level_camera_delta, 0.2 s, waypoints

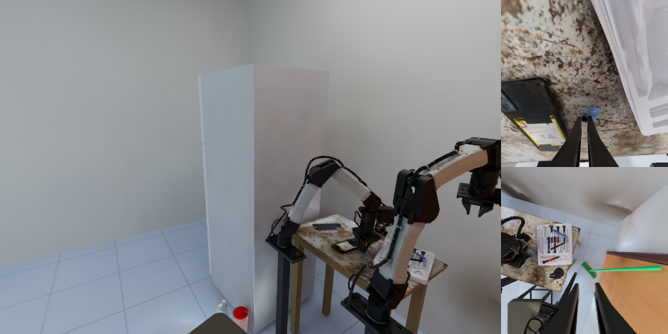R 730 334 725, 29 90 32, 74 0 -68, 23. L 509 628 965, -4 100 0, 32 1 -95, 8. Camera 648, 0 24 97, 100 0 0

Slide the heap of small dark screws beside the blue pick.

R500500500500500500501 L509498490498500493496
